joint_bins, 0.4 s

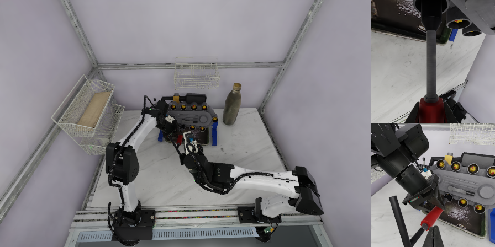R joints 73 85 65 -2 53 17, 249 51 304, 93 30 -21, 30 -95 0, 0. L joints -18 109 100 -63 36 -38, 367 76 193, 4 -63 -78, 21 -75 62, 24. Camera -118 58 881, 64 -1 -77, -2 -100 0

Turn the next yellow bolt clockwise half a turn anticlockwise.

127 162 160 130 127 127 0 128 128 128 128 128 128 0
